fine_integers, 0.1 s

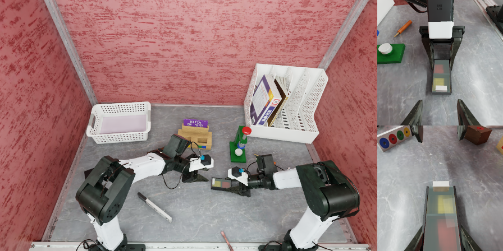R 263 -116 22, 10 86 -51, 99 -11 2, 44. L 273 -14 97, -4 -83 -55, -100 8 -5, 44. Camera -128 71 884, 64 -2 -77, 0 -100 2
26348,-11566,2232,-16824,-15287,-9840,4364,27282,-1411,9668,15403,-17104,8788,4395

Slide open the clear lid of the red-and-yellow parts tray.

25754,-11469,2006,-16696,-15297,-9699,0,26618,-1703,7842,15562,-17042,8137,4376
